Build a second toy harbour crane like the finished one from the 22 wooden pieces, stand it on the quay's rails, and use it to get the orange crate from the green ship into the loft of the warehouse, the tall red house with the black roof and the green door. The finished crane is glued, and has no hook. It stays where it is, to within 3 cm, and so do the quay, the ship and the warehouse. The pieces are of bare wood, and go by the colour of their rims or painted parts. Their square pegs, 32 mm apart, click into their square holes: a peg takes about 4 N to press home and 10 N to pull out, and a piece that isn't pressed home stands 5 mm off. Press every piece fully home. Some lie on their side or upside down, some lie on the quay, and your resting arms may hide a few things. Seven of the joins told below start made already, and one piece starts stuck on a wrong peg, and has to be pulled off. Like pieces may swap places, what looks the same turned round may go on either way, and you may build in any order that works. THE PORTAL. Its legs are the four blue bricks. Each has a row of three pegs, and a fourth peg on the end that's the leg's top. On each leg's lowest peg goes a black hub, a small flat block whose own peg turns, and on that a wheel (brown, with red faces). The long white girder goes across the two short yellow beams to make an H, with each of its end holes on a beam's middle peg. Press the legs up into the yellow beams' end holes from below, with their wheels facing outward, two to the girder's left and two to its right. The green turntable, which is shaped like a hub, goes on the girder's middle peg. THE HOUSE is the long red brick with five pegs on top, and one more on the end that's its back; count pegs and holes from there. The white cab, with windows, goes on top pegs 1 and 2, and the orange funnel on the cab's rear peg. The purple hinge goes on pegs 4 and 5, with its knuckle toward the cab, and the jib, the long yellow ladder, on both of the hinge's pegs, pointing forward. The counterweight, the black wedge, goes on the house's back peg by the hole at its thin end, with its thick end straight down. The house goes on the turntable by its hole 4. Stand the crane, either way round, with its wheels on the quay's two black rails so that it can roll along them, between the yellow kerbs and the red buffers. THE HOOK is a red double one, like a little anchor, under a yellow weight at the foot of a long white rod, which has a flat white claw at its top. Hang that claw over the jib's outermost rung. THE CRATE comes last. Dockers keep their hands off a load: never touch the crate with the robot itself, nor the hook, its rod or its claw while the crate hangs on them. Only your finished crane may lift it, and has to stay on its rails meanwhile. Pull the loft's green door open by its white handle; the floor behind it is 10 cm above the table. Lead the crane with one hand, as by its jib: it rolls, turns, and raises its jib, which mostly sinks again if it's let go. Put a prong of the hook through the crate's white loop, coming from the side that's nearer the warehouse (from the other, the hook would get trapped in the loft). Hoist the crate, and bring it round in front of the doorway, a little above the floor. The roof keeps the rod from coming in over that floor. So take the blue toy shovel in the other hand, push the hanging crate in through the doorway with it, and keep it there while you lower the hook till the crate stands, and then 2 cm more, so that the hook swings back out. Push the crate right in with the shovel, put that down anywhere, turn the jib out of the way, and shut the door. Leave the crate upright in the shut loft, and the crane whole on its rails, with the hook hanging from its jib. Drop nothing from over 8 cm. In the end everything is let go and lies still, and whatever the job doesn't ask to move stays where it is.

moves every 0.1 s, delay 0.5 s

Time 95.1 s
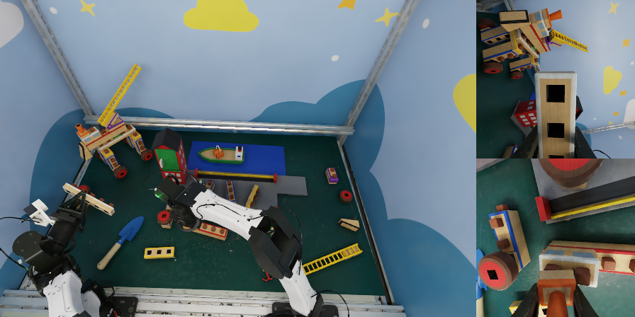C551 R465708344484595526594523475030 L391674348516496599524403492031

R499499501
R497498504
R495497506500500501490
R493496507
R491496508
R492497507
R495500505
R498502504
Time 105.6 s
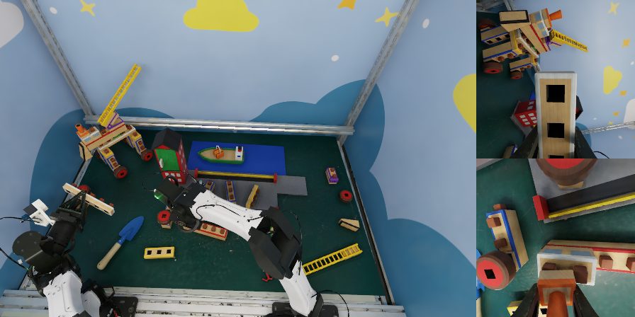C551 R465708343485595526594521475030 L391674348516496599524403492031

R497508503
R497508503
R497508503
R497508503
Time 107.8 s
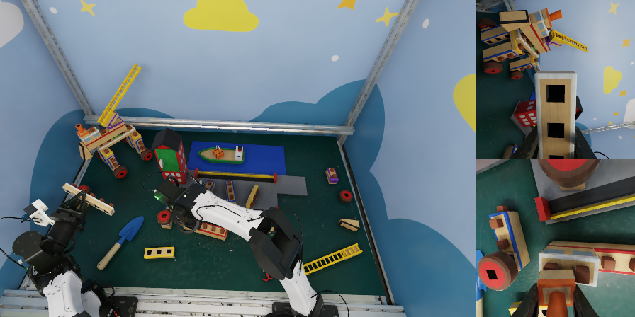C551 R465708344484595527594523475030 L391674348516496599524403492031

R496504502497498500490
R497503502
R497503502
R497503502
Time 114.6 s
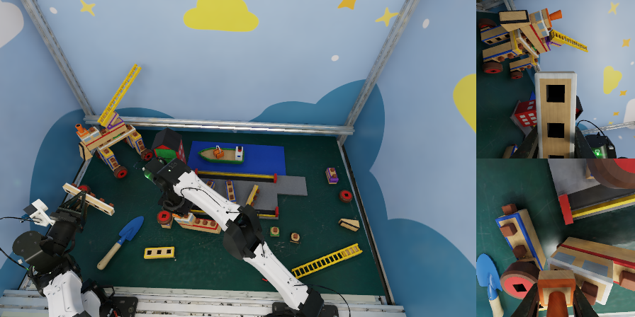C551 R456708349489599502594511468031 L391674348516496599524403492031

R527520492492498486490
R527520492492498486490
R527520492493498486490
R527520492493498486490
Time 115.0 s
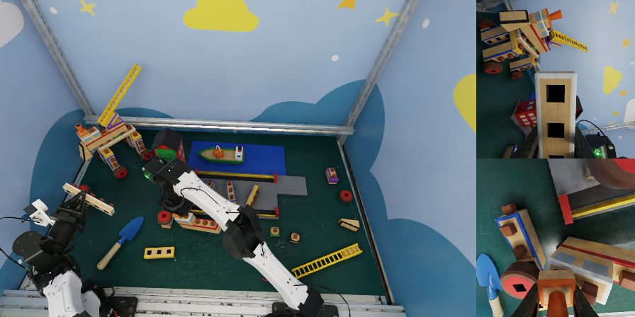C551 R456708349489599502594511468031 L391674348516496599524403492031

R527521492493498486490
R527521492493498486490
R527521492492498486490
R527520492492498486490
R500500500500500500490
hold
R502501499
R502501499
R505502499
R508503498499500498490
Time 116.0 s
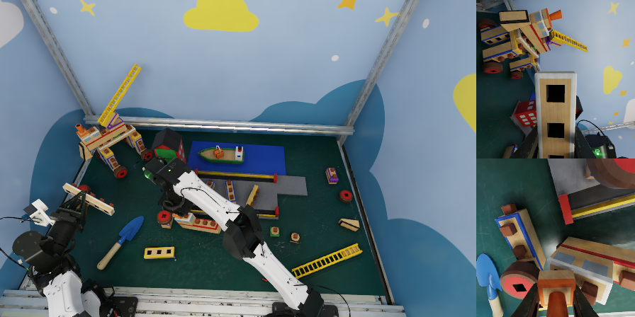C551 R456708349489599502594511468031 L391674348516496599524403492031

R510504497499500497490
R512505497499500496490
R514505496498500495490
R517505495498500494490
R519505494498500493490
R521505494497500492490
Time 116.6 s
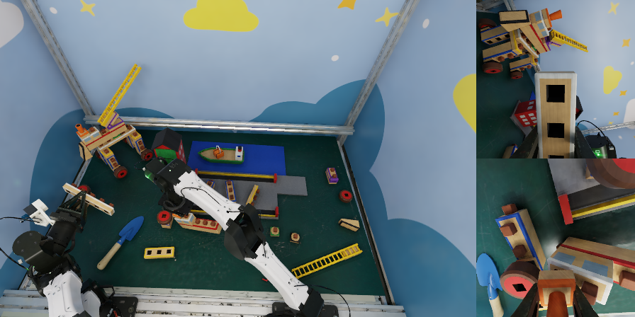C551 R456708349489599502594511468031 L391674348516496599524403492031

R522505494497500492490
R524505493497500491490
R527505492497500490490
R529505492496500489490
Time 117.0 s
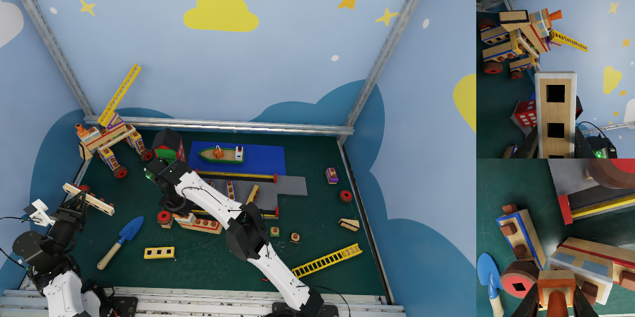C551 R456708349487599503594513468030 L391674348516496599524403492031

R531505491496500488490
R532505491495500488490
R530506492496500488490
R527506492496499489490
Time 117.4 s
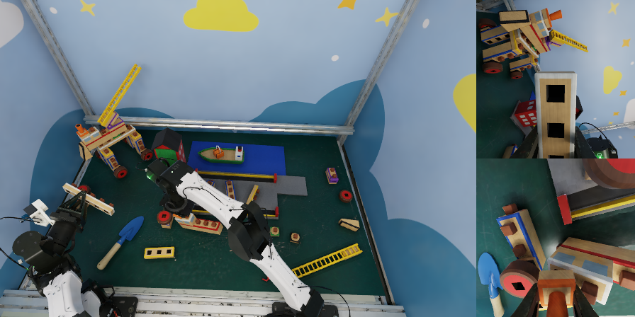C551 R457708349486599504594514468030 L391674348516496599524403492031

R524506493496499490490
R523506494496499490490
R521506494496499491490
R517506495497499492490
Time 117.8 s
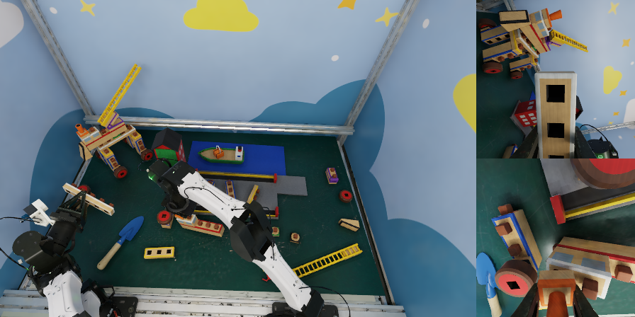C551 R459708348488599504594513468030 L391674348516496599524403492031

R512501497498499495490
R512501497498499495490
R512501497498499495490
R512501497498499495490
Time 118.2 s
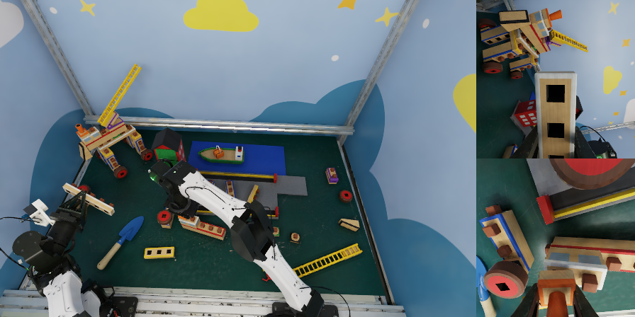C551 R462708347492600502594508467031 L391674348516496599524403492031

R512501497498499495490
R512501497498499495490
R511501497498499495490
R511501497499499496490
R511501497499499496490
R511501497499499496490
R511501497498499495490
R511501497498499495490
R511501497498499495490
R511501497498499495490
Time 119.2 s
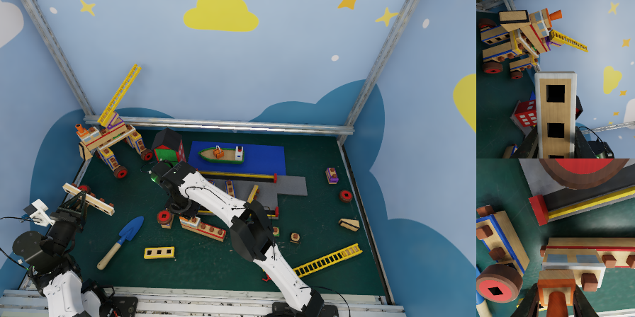C551 R462709347493600502594507467031 L391674348516496599524403492031

R511501497498499495490
R511501497498499495490
R510501498499499496490
R509501498499499496490
R509501498499500496490
R509501498499500496490
R509501498499500496490
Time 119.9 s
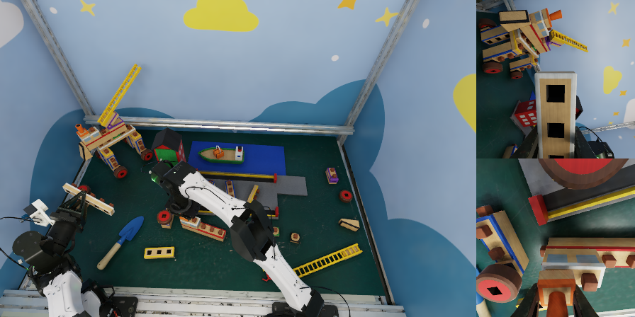C551 R463709346493600502594507467031 L391674348516496599524403492031

R509501498499500496490
R509501498499500496490
R509501498499500496490
R508501498499500497490
R505500499
R502500499
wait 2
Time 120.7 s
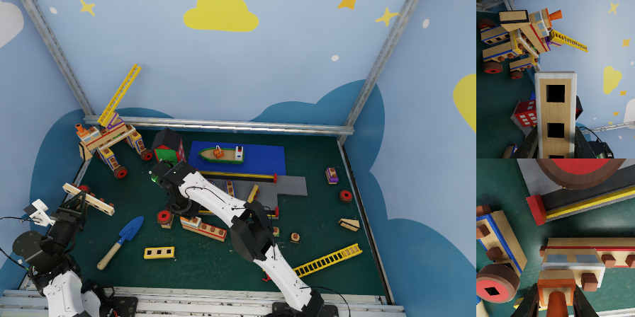C551 R463709346495600501595506468031 L391674348516496599524403492031

R498500500
R498500500
R497499500
R496498501
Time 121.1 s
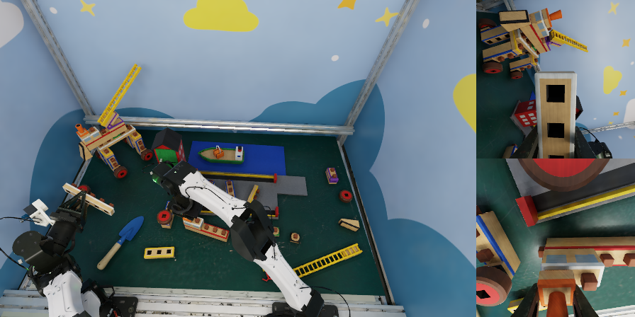C551 R465709346497600500595502469031 L391674348516496599524403492031

R496498501
R496498501
R501505499498500498490
R505513498496500495490
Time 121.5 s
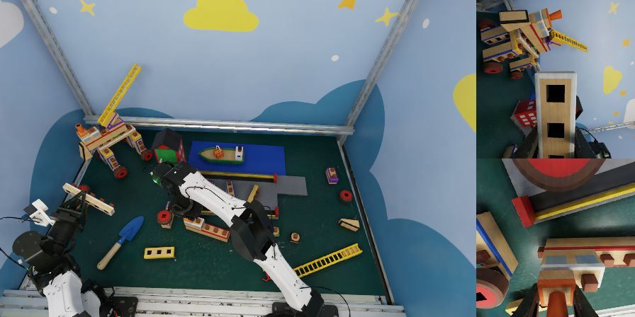C551 R466709346498600500595502469031 L391674348516496599524403492031

R506518497495500494490
R506523496495500493490
R508529493496499491490
R510536491497499489490
R512536491496500491490
R514536491495500493490
R512535493492500493490
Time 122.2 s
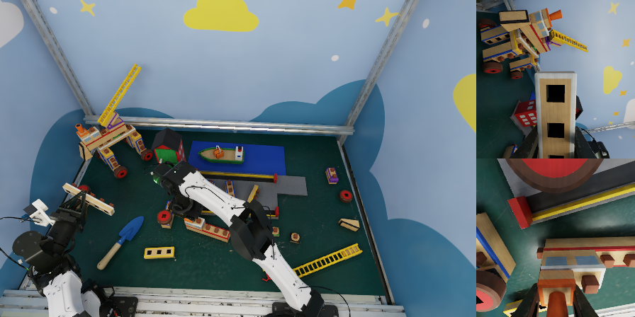C551 R466710346500600499595500468030 L391674348516496599524403492031

R511534495489500492490
R509535495488500488490
R507535496489499486490
R505524496494499488490
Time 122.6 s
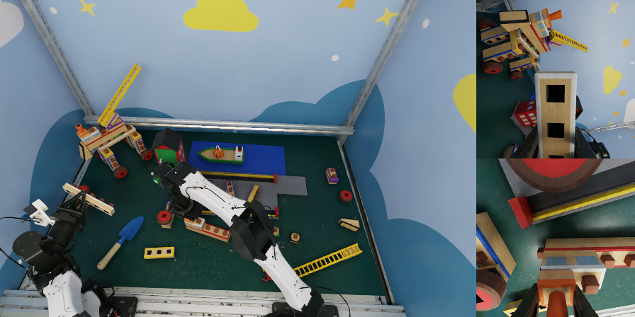C551 R466710345498600500595502469031 L391674348516496599524403492031

R503513496500499491490
R502507497502500497490
R501500498503500502490
R501501499502500503490
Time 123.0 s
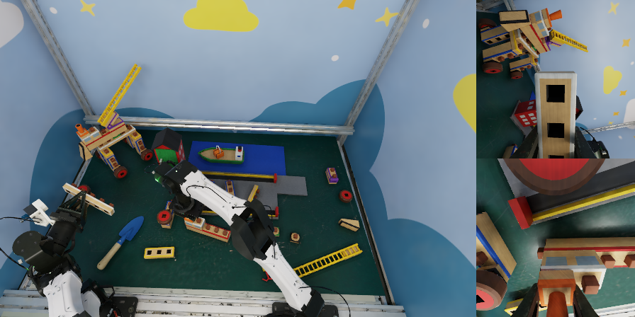C551 R466710346499600497595500468031 L391674348516496599524403492031

hold
hold
hold
hold
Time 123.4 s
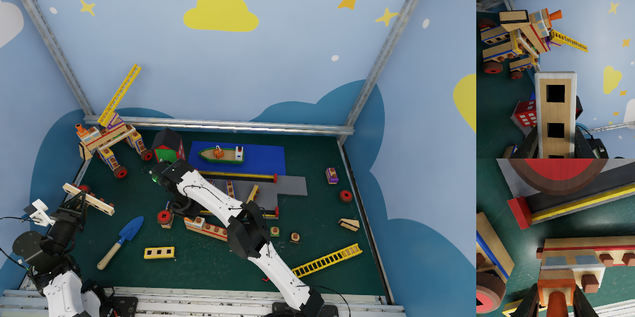C551 R466710346502600496595497469031 L391674348516496599524403492031

R500501499500501500516
R500501499500501500516
R500501499500501500514
R494496502
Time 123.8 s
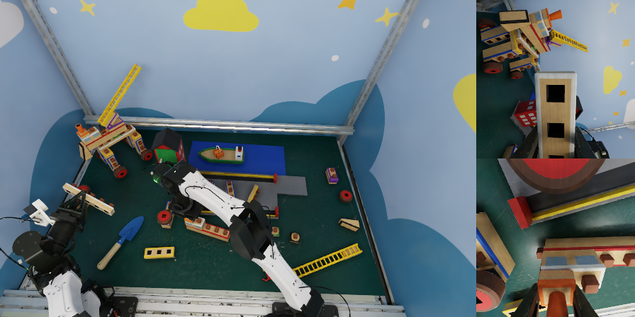C551 R467710346500600498595499469030 L391674348516496599524403492031

R492495502501500504500
R492495502501500503500
R493488502501500503500 L499498500500496500490
R492482502501500504500 L499495500500492499490
R492475502502500504500 L497495500500486499490
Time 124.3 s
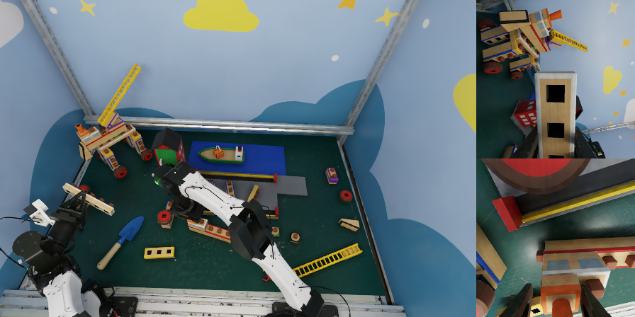C551 R468711345503600497595496469045 L391674348516496599524403492031

R491469503502500505500 L495495500500482499490
R489473494504496507500 L490502501498477498490
R490480483505491508500 L485508502496474497490
R497484469507485505516 L482512501496474498490
R496478463510480507517 L479514499496475499490
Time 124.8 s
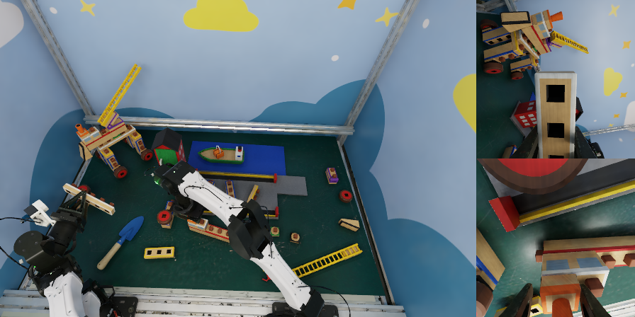C551 R469711345505600495595494469045 L392673347513495599523403492031

R500477466512477505509 L479512498496480500490
R505475474514477504500 L482511497497485500490
R499474490513484507500 L486509497498490501490
R504475495513485506500 L492506498499494501490
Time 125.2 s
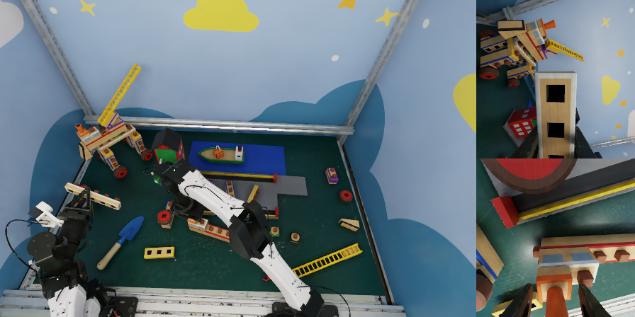C551 R471709343507600496596492472049 L395671348500493600524403493031

R510478496512486504500 L496505498499497501490
R513480494511486503500 L498503499
R515479494510486503500 L498503499
R517479496510486504500 L498503499
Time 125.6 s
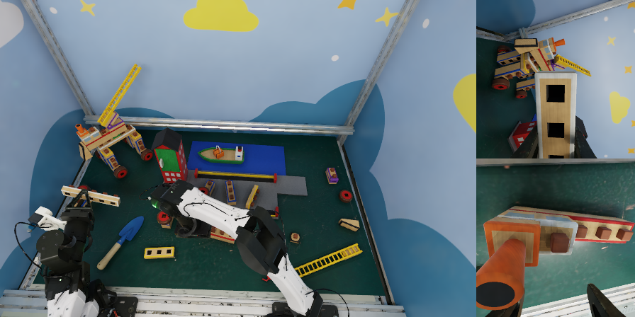C551 R478709328517599501598483493061 L391672348485495599524403499031

R523481497509487503500 L498504499
R524482499508488503500 L499503499
R524484502507489504500 L499503499
R526486503507490505500 L499503499
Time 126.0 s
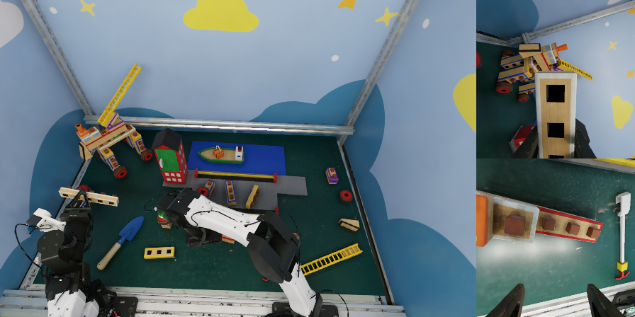C551 R488707325524597508597475504061 L390673348482496598524403500031

R513487505506493507500 L499503499
R513487509506495509500 L499503499
R515489510505497510500 L498503499
R526491509504498509500 L498504500
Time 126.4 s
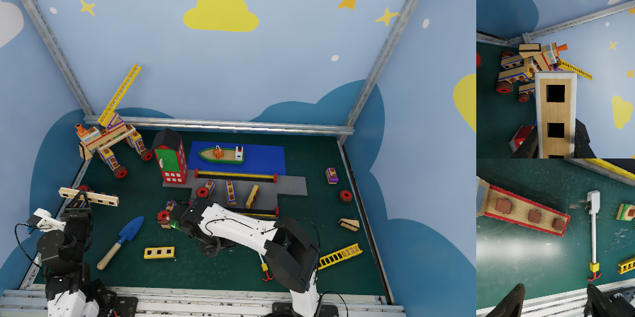C551 R501706321531594514593467515061 L390673347482496598524403500031

R513489509504498510500 L499504500
R511490511505499512500 L499503500
R514493513504501513500 L499503500
R525494514504503513500 L499503500
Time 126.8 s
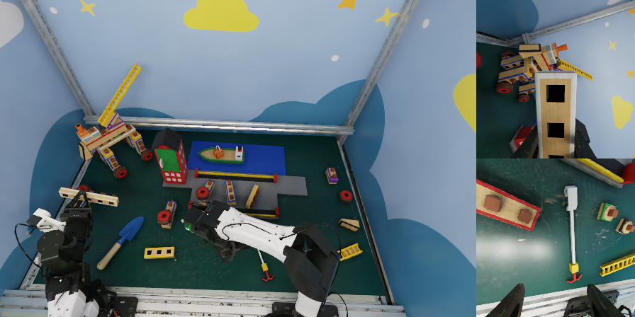C551 R512705320533593516591464520061 L390673347482496598524403500031

R511492512504502513500 L499503500
R508493513505502515500 L499503500
R511495515505504516500 L499503500
R521497516505508517500 L499503500
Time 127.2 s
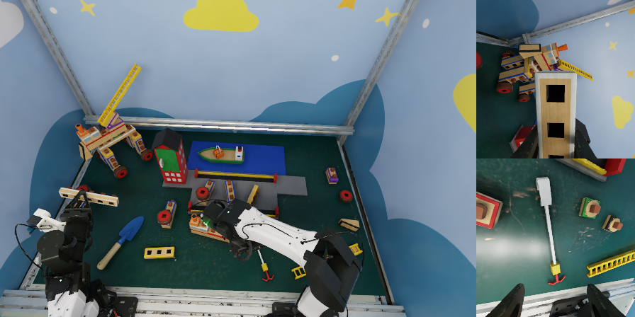C551 R523705321533593514592465519061 L390673347482496598524403500031

R523495519508510519500 L499503500
R520495522510510520500 L499503500
R514495523511507518500
R514496527514507518500
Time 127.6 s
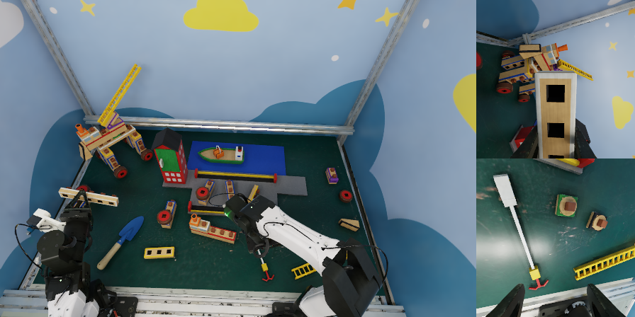C551 R535705322530595512594469513061 L390673347482496598524403500031

R513497529516506517500
R513496530517506516500
R506497531518503514500
R499499531518501512500
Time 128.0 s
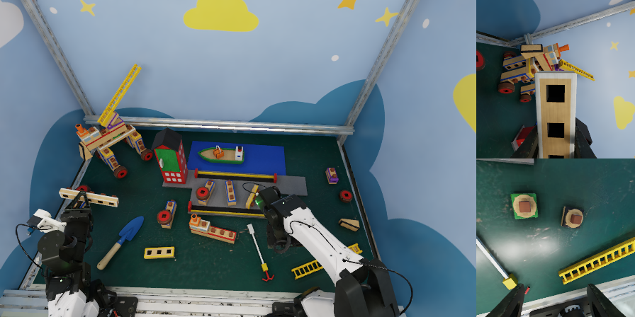C551 R549706323523597507597477496061 L390674347481497598524403501031

R496500530517499510500
R494497530516499509500
R492495530516498507500
R490495529515497506500
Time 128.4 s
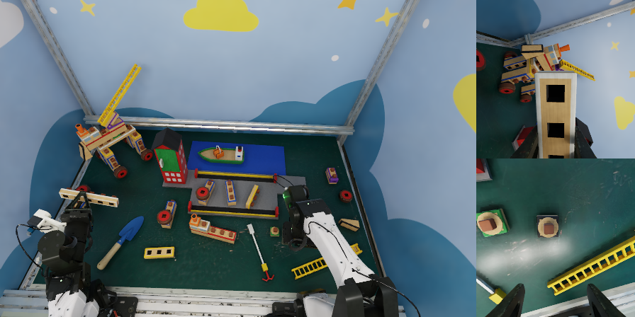C551 R559709325515598508597486481061 L390674347481497598525403502031

R490497526514497506500
R490497525513498506500
R490498525513498505500
R490497526513498505500
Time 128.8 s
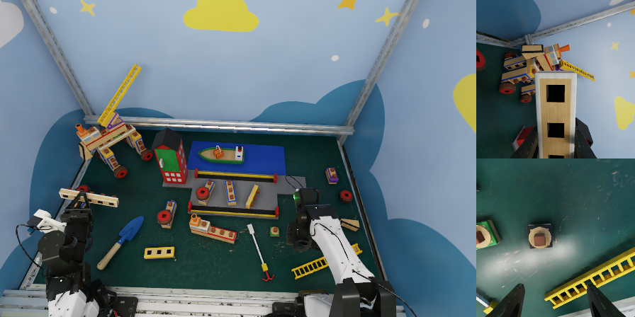C551 R562713326511599511597491477061 L390674347481497598525403501031

R490495525513498505500
R490491525512498505500
R490489525512498505500
R490489524512498505500
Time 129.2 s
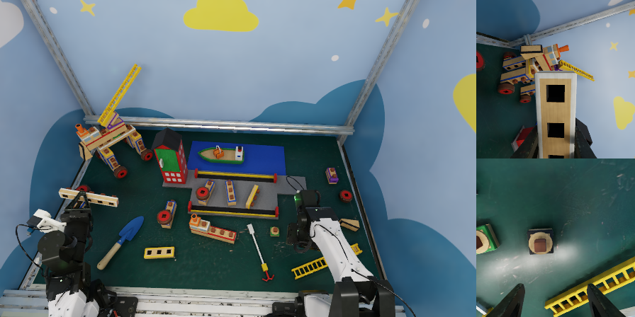C551 R562715327510599513597493478061 L390674347481496598525403501031

R490489524512498505500
R490488524512498505500
R490488524512498505500
R490488524512498505500
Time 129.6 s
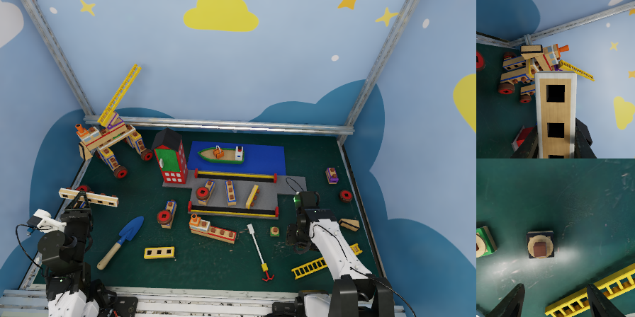C551 R562717327510599513597493478061 L390674347481496598525403501031

R490488524512498505500
R490488524512498505500
R490488524512498505500
R491489522511498504500
R493489519510499503500
R496490515508499502500
R497491512506499501500
R498491510506499501500
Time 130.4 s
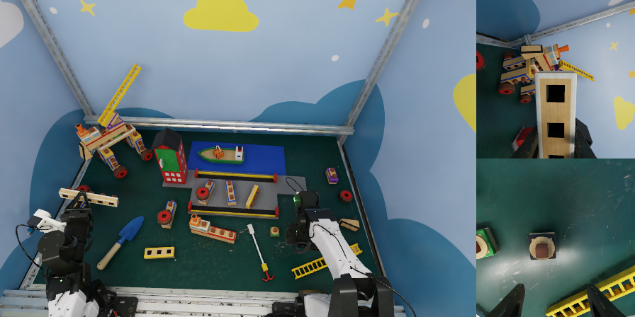C551 R561717328509598515597494478061 L390674347481496598525403501031

R498492510505500501500
R498492510505500501500
R497492510505500501500
R498492509505500501500
